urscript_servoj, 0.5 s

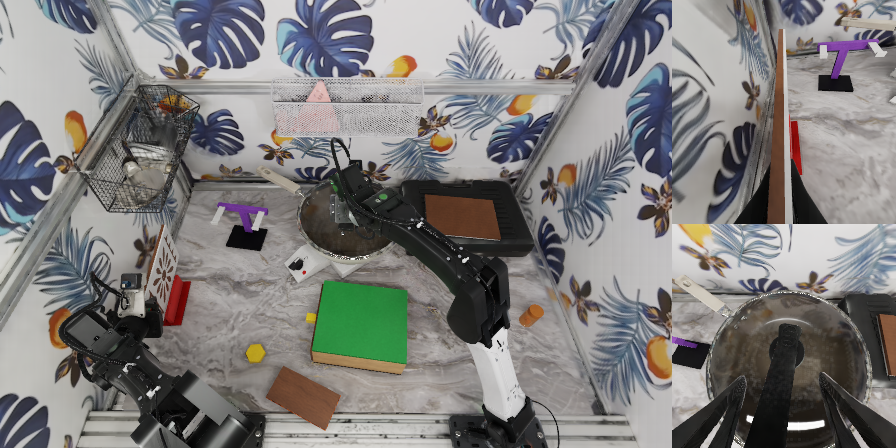R joints 41 126 124 -47 24 28, 484 10 217, 71 8 -70, 7 -100 -4, 75. L joints 61 60 30 -11 42 38, 245 479 150, 86 11 -50, 6 -99 -11, 10. Camera -122 54 902, 62 0 -78, 0 -100 1
servoj([0.7178, 2.1982, 2.1698, -0.8239, 0.4167, 0.4851]) # right
rq_move(51) # right
servoj([1.0695, 1.0496, 0.5220, -0.1980, 0.7302, 0.6669]) # left
rq_move(228) # left

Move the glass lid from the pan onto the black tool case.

servoj([0.7140, 2.2442, 2.1808, -0.8033, 0.4131, 0.4738]) # right
rq_move(59) # right
servoj([1.0718, 1.2029, 0.5742, -0.2073, 0.7299, 0.6724]) # left
rq_move(255) # left
